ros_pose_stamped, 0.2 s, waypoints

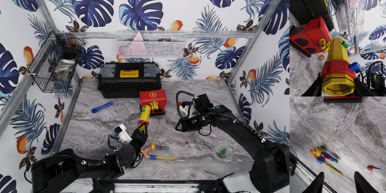R 273 -128 152, 15 51 -85, 32 -84 -45, 52. L 251 67 199, 94 -34 -2, -7 -26 96, 48. Camera -122 54 900, 63 1 -78, 1 -100 0
right_pose: {position: {x: 0.2727, y: -0.1277, z: 0.1519}, orientation: {x: -0.951, y: -0.138, z: -0.116, w: 0.252}}
right_gripper: {position: 0.0524}
left_pose: {position: {x: 0.2506, y: 0.0671, z: 0.1993}, orientation: {x: 0.637, y: 0.325, z: 0.475, w: 0.512}}
left_gripper: {position: 0.0484}

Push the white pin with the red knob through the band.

right_pose: {position: {x: 0.2717, y: -0.1459, z: 0.1238}, orientation: {x: -0.934, y: -0.318, z: -0.110, w: 0.119}}
right_gripper: {position: 0.0520}
left_pose: {position: {x: 0.2493, y: 0.0758, z: 0.1918}, orientation: {x: 0.638, y: 0.345, z: 0.477, w: 0.497}}
left_gripper: {position: 0.0376}
